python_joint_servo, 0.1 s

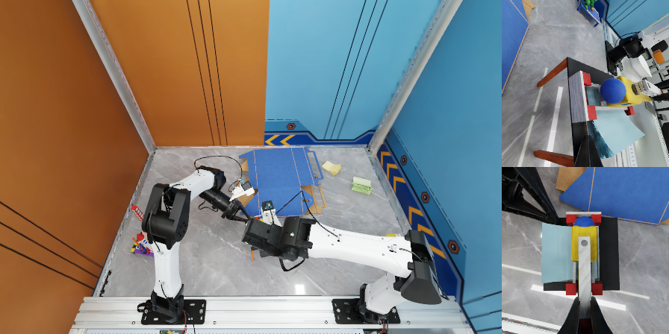R joints 72 91 80 -62 25 55, 174 -4 166, 49 10 -87, 22 -98 1, 11. L joints -17 117 83 -76 63 62, 268 69 117, -41 -81 -42, -72 0 70, 0. Camera -135 49 875, 65 1 -76, 0 -100 -1
right.servo_j([1.254, 1.584, 1.399, -1.090, 0.439, 0.968])
right.gripper.move(0.011)
left.servo_j([-0.294, 2.037, 1.440, -1.321, 1.106, 1.081])
left.gripper.move(0.000)

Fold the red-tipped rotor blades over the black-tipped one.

right.gripper.move(0.001)
left.servo_j([-0.293, 2.044, 1.441, -1.307, 1.090, 1.086])
